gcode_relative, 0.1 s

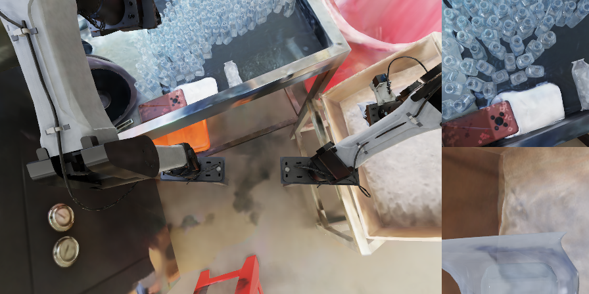R 201 -395 -77, 30 3 -95, 19 -98 3, 37. L 279 234 321, 47 -2 -88, 1 -100 2, 92. Camera -74 -16 669, 21 17 -96, 3 -99 -17

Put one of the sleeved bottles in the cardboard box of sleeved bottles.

T1 G91 G1 X0.2 Y-0.6 Z-15.2 A-0.2 B-0.1 C-0.2 S24.9
